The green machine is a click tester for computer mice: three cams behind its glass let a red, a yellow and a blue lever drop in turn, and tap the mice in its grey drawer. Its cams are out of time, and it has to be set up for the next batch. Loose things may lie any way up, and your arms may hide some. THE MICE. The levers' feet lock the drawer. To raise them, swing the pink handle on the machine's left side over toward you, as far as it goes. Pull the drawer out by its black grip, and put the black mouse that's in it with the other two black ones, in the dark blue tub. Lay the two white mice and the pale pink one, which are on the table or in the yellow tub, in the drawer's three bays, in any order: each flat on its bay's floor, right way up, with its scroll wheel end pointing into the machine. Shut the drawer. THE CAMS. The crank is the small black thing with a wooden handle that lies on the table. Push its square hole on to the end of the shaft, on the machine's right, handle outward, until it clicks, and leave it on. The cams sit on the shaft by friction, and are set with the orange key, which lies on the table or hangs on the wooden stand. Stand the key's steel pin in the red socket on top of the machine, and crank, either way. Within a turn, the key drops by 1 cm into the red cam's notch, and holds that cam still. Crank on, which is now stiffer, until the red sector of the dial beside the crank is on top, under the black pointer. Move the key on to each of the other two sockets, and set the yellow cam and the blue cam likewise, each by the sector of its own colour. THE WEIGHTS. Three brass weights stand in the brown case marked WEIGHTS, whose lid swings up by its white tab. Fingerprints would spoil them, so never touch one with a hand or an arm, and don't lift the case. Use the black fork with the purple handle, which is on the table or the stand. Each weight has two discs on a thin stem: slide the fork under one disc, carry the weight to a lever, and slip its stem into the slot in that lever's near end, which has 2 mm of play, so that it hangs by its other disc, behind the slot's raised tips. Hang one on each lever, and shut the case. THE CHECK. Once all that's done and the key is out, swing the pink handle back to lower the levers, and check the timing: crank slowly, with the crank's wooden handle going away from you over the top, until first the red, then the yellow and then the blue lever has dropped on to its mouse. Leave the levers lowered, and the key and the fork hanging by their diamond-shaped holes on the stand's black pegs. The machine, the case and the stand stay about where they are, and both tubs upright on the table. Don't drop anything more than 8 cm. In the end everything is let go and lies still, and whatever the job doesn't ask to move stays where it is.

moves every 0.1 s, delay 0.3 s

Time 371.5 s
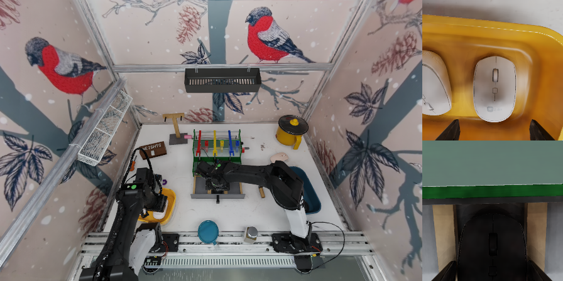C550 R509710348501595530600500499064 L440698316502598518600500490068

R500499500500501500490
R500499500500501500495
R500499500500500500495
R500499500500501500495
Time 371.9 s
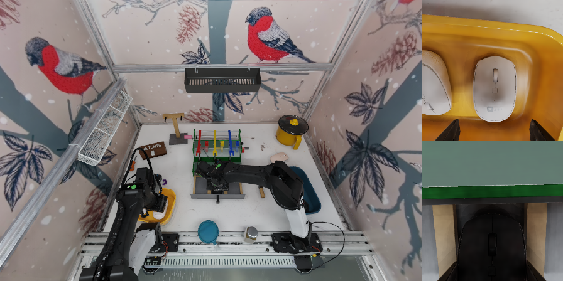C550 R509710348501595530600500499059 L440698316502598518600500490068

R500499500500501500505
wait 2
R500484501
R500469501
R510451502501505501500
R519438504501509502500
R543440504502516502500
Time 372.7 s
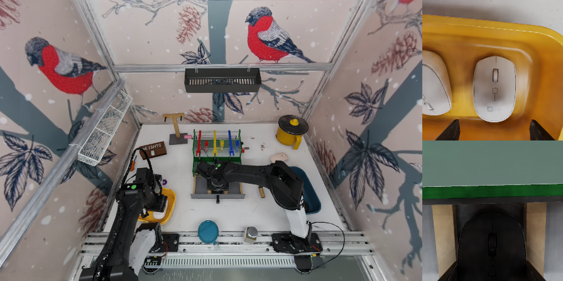C550 R510709348502596529600498498059 L440698316502598518600500490068

R560443507502523503500
R572453507502528503500
R578465504501530501500
R578475502501530500500
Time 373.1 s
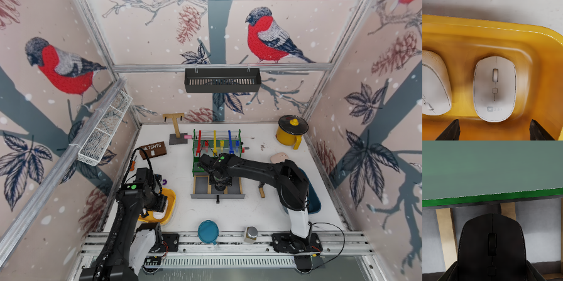C550 R520693351504595530598501482059 L440698316502598518600500490068

R576478501501530501500
R575479502502530501500
R574479503502530502500
R574481502502530501500
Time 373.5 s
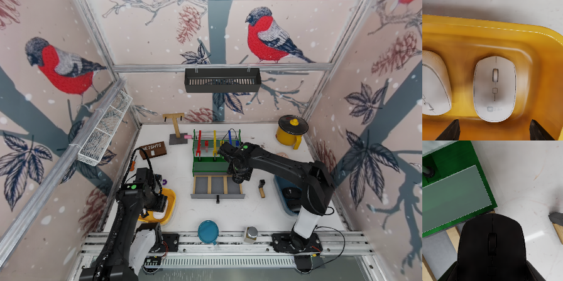C550 R542688354513595527589500455059 L440698316502598518600500490068

R573484501502529501500
R573487500502529501500
R573490500502528501500
R572493501503528500500
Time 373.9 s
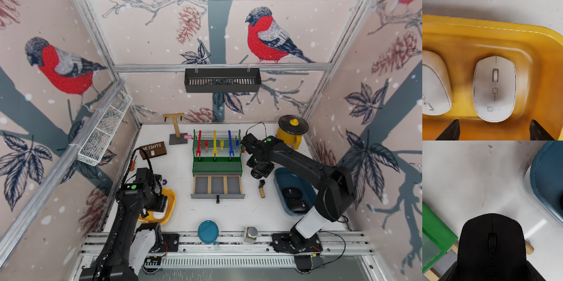C550 R566684358521595522569502428059 L440698316502598518600500490068

R570496501503527500500
R564501501503525500500
R559504503504523500500
R536514503504514500500
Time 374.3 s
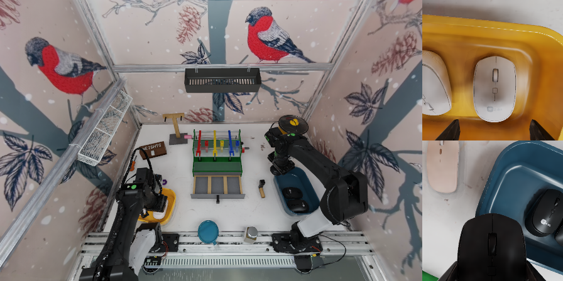C550 R593684359528595513537501407059 L440698316502598518600500490068

R517524504503506500500
R502520504
R499509506503499501500
R499499508505500501500
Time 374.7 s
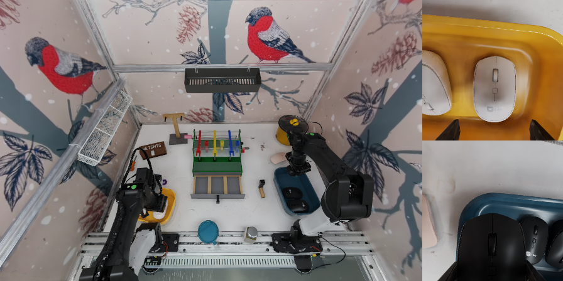C550 R606688358530595508521502402059 L440698316502598518600500490068

R499496505504500501500
R498496503503499501500
R498496502
R498497501
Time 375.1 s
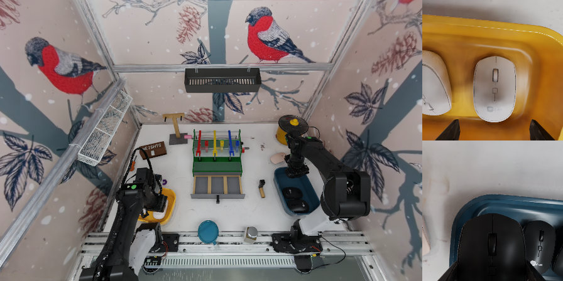C550 R606691360530595509521502402059 L440698316502598518600500490068

R498497501
R498497501
R498497501
R499497501
R499497501
R498497500
R498497500
R498497500
R499497500
R498497500
R498508497
R497519494
R498526494
R498523500503500501500
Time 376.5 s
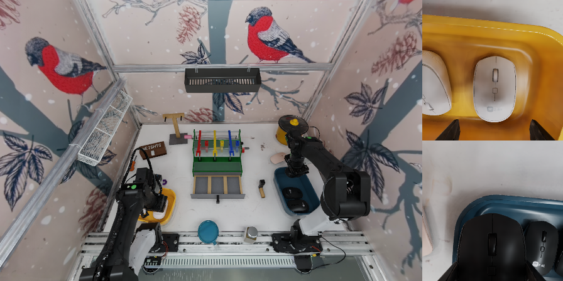C550 R606692360530595509521503402059 L440698316502598518600500490068

R498513507506500501500
R498511509506500501500
R498511507504499501500
R498512505
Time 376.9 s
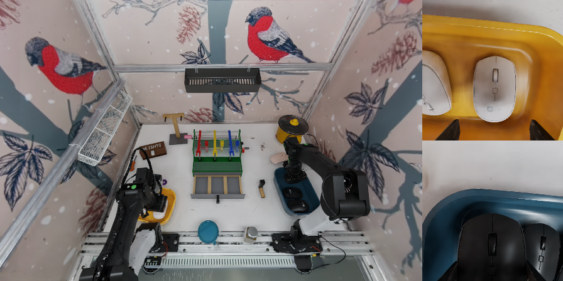C550 R606701357530595508521501402059 L440698316502598518600500490068

R498510504
R498509504
R498508503
R498508503
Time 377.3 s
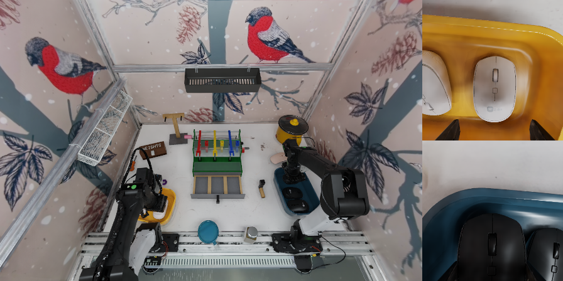C550 R606705357530595509521503402059 L440698316502598518600500490068

R498509502
R498507502
R498504502
R498501503
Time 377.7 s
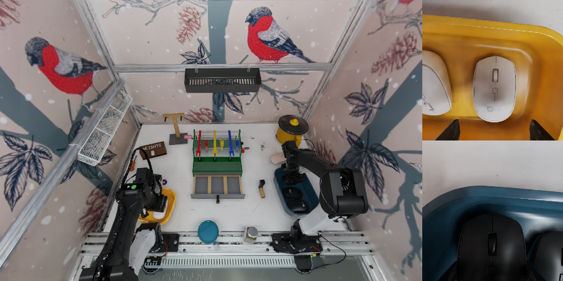C550 R606707358530595509521503402059 L440698316502598518600500490068

R498500502
R498500501
R498500501
R498500501
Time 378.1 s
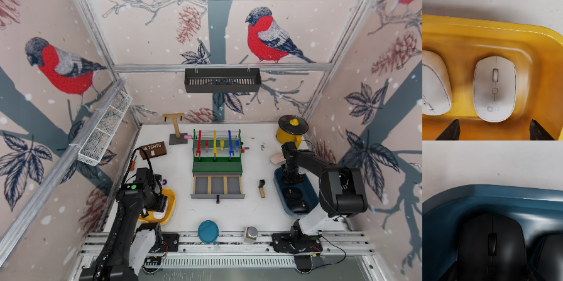C550 R606708358530595510521504402059 L440698316502598518600500490068

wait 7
R499500500500500500518 L501513501499501500500
R499500500500500500518 L502525501499503500500
R499500500500500500512 L502533500
L501531502
R499487500 L501525506
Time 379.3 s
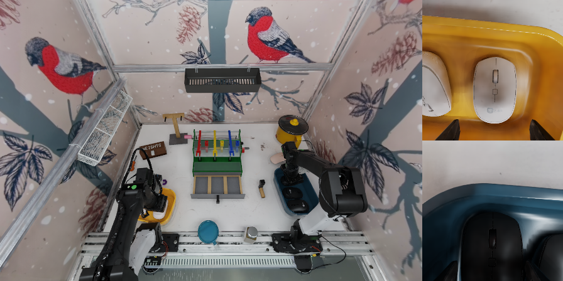C550 R606708358529595510521504402076 L440701316502599517599500489068

R499474500 L500522507
R499459502 L500514506
R499448504 L500507505
R499447501 L500502505
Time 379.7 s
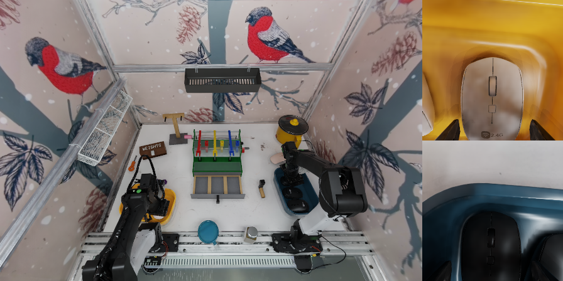C550 R606708358529595510521503402076 L441710316502599516599500488068

R498459510500497498500 L500502502
R497471521498495496500 L500502500
R497480525497494495500 L500502499
R499492531496494493500 L500502499
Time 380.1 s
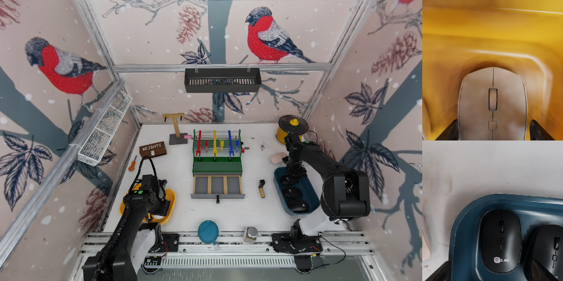C550 R605692363529595514522508403076 L440711317502598518599500488068

R501498534497494492500 L500502499
R501500537498493491500 L500502499
R502500541499493491500 L500502499
R502499543500492490500 L500502499
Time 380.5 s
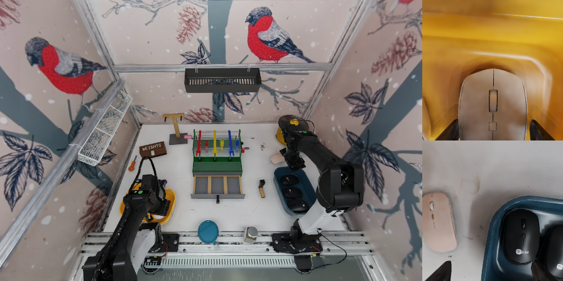C550 R603691372531594514528505404076 L440711317502598518599500488068

R502498543501493491500 L500502499
R502500538500493491500 L500502499
R502501532500494492500 L500502499
R503501526500495492500
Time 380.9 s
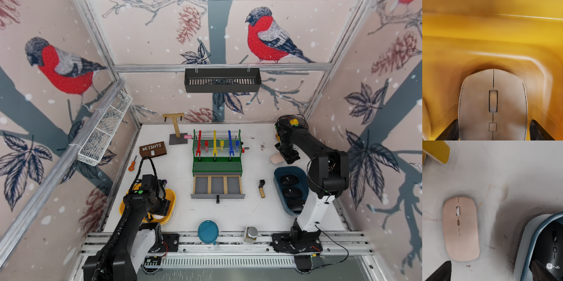C550 R602693385535592515535502406076 L440712317502598518599500488068

R503500522500496493500
R503498517501497494500
R503500512501498495500
R504502507501499496500
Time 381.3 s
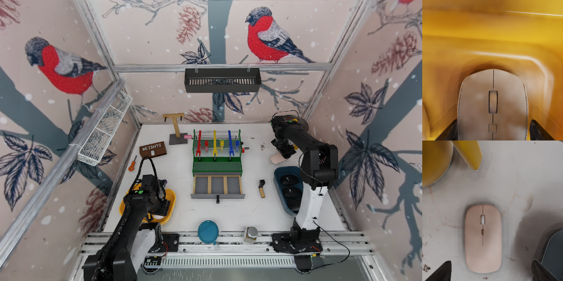C550 R602695393538591516540499408076 L440712317502598518599500488068

R503504506502500496500
R503507506501500497500
R503510504501500497500
R503512502500500497500
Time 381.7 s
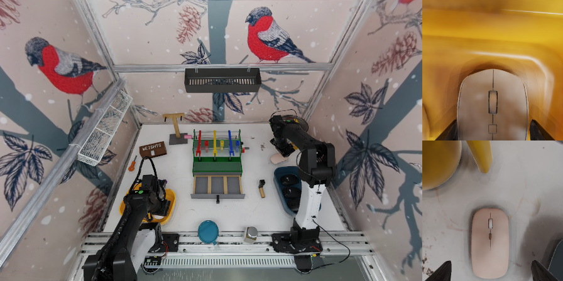C550 R602696396539590517542499409076 L440712317502598518599500488068

R503510501499500497500
R503506502500500497500
R503504502500500497500
R503503502500500497500
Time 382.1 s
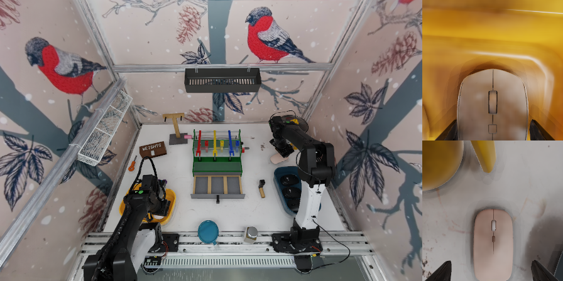C550 R602698396539590518542500409076 L440712317502598518599500488068

R503502501499500497500
R503502500499500497500
R503502500499500497500
R503502500499500497500
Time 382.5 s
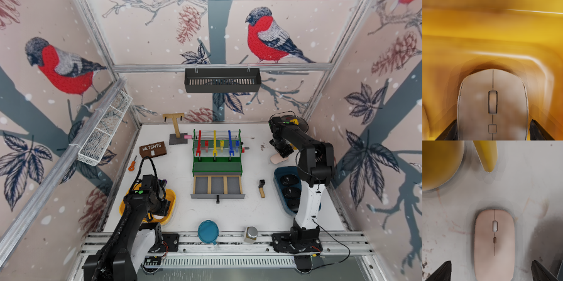C550 R602699397539590518542500409076 L440712317502598518599500488068

R504502500499500497500
R504502500499500497500
R503502500499500497500
R503502500500501497500
R503502500
R502502500
R502502500
R502502500
